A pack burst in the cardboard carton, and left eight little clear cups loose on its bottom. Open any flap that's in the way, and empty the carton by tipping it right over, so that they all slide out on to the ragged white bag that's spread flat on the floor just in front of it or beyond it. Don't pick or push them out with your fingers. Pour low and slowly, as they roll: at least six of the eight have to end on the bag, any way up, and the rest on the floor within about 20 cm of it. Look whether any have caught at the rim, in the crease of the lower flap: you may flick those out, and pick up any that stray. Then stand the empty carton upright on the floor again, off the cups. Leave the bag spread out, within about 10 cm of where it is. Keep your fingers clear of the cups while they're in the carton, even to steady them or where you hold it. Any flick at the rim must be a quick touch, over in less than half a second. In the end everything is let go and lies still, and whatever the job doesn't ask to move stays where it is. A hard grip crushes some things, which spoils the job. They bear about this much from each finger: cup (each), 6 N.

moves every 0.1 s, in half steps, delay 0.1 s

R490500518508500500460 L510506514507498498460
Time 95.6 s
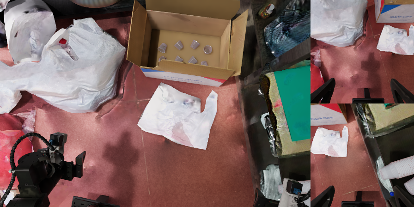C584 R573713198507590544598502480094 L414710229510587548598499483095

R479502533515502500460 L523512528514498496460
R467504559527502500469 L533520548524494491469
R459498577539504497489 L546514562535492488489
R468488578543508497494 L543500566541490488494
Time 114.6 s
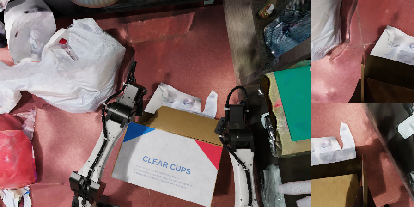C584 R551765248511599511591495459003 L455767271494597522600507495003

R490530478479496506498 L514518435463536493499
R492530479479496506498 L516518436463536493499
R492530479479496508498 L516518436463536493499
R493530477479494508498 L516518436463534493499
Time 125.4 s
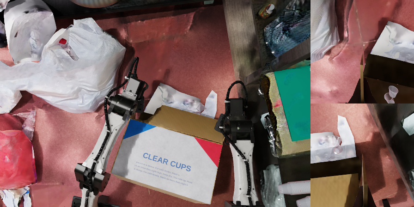C584 R550768249507600502591494460003 L456770273493599514599508492003

R496518484491498501498 L513506439471528491499
R496518484491498501498 L513506439471528491499
R496518484491498501498 L513506439471528491499
R496518484491498501498 L515506440471528491499
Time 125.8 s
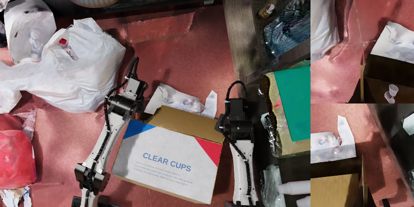C584 R550768249507600502591494460003 L456770273493599514599508492003

R496518484491498501498 L513506439471528491499
R496518484491498501498 L513506439471528491499
R496518484491498501498 L513506439471528491499
R496518484491498501498 L515506440471528491499
R496518484491498501498 L515506440471528491499
R496518484491498501498 L515506440471528491499
R496518484491498501498 L513506439471528491499
R496518484491498501498 L513506439471528491499
R496516484491498501498 L513506439471528491499
R496518484491498501498 L513506439471528491499
R496518484491498501498 L513506439471528491499
R495514482491498501498 L509502436471524493499
R494512477491498503498 L506498433472520496499
R495510475491498503498 L503494430471516497499
R494508471491498503498 L501492429471512499499
R494506471491498503498 L499490429473510500499
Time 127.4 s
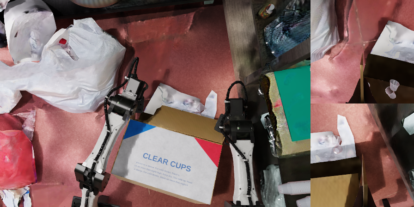C584 R550769248507600502591495460003 L455770272493599513599508491003

R496502472491498503498 L498486430475508501499
R501496477494498500498 L501486435477506501499
R501496477494498500498 L501484437477504501499
R499496477493498502498 L499484437477502501499
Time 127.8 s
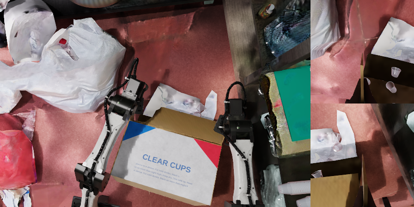C584 R550770247505600500592495460003 L454770270491599511599509492003

R499496475491498501498 L498484439476502503499
R499498475491500501498 L497484443478504504498
R499498475491500501498 L498484445478504504499
R500500473489502503498 L499486449478504504499
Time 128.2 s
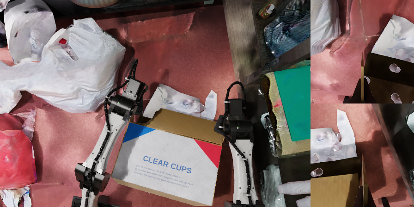C584 R549770247505600500592495462003 L454770269490599508599510495003

R500502473489502503498 L498488453480504504499
R500502473489502501498 L501492456480506502498
R500502473487502500498 L503496457481508500499
R500502473487502500498 L502498459481508500499
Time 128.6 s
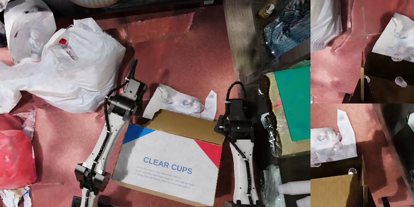C584 R549770247504600500592496462003 L453769268489599506599511496003

R500502473487502500498 L502498459483508501499
R500502473487500500498 L502498459483508501499
R499502477489502501498 L504498461483508501499
R500502481492500500498 L504498468485508500499
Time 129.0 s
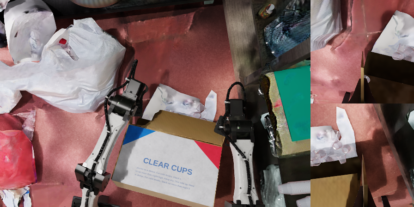C584 R549770246504600497592496462003 L453769266488599504599512496003

R502502488 L504498474488506498499
R502502494 L504498480492506500499
L505498485492506498499
L506498487494506498499
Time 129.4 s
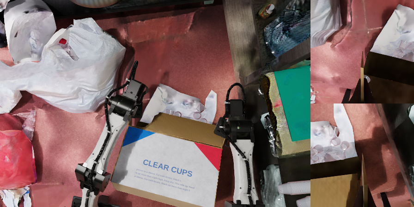C584 R549770244503600494592495462003 L453769264488599501599512496003

L505498489494506498499
L505498489494506498499
L505498489494506498499
R503502503 L505498489495506496499
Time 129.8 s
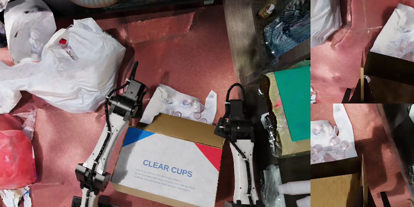C584 R549770243503600494592495462003 L453769264488599501599512495003

R503502503 L505498491497506497499
R501502503502500501498 L502492486496504499499
R499500502504498501498 L499484483497502501499
R497500501505498504498 L495472475500498506499
R496500499508496507498 L490462470501494511499
R493494502510494509498 L485450466504490514499
R489484507516492509498 L483442467509486513499
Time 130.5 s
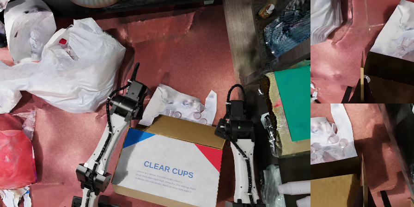C584 R549772241501600491592496462003 L453769262485599499599515495003

R488476513519492508498 L480438475511486512499
R485472514519494508498 L476434476513486512499
R483472516519494508498 L475434480513486512499
R483474514517494507498 L475440478511486512499
